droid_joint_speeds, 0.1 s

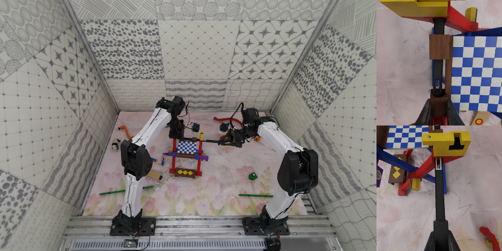R joints 9 101 85 -58 -42 -69, 359 -135 165, 9 69 -72, 99 -12 0, 16. L joints -26 123 127 -86 12 69, 383 90 177, 3 -25 -97, -99 9 -5, 20. Camera -118 57 881, 64 -1 -77, 0 -100 0

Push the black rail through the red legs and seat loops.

[0.10, 0.01, 0.00, 0.09, 0.04, 0.13, 1.00, 0.00, 0.00, 0.00, 0.00, 0.00, 0.00, 1.00]
